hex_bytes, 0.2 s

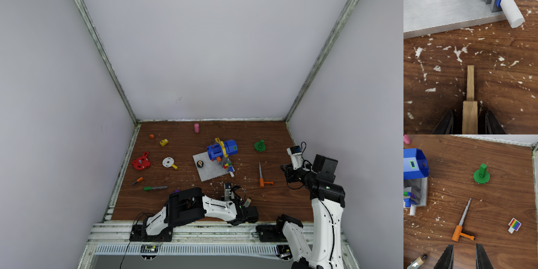R 372 670 358, -13 67 73, 99 1 17, 26. L 120 896 298, -5 70 71, 100 0 7, 38. Camera 910, -1 77 64, 100 2 0

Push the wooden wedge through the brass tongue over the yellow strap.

800800800800800800B8D8147FE8058068117FCFDC
